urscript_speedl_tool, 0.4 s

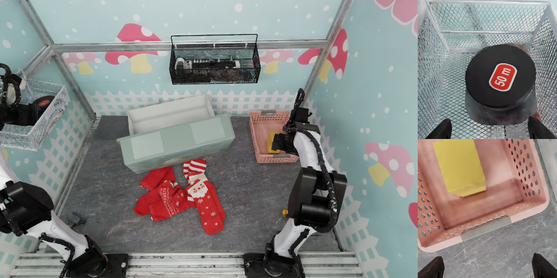R 324 723 523, 14 91 39, 95 -1 -32, 80. L -601 503 519, -11 64 76, 98 19 -2, 69. Camera 881, 0 78 62, 100 0 0

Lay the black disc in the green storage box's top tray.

speedl(in_tool([-0.197, 0.097, -0.076, -0.54, 0.10, 1.00]), a=5) # right
rq_move(47) # right
speedl(in_tool([0.001, 0.000, 0.057, -0.19, 0.02, -0.24]), a=5) # left
rq_move(51) # left
